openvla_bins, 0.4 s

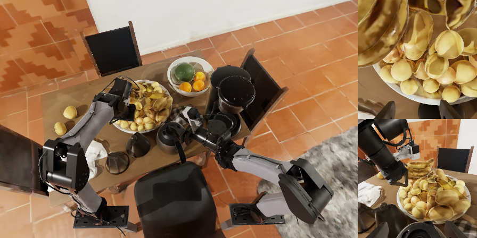R -7 11 825, -80 -43 41, 59 -64 48, 67. L -234 -20 941, -7 13 99, 99 9 6, 52. Camera 934, 0 -51 -86

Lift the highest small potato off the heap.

108 122 138 139 116 119 178 146 115 135 129 131 137 144
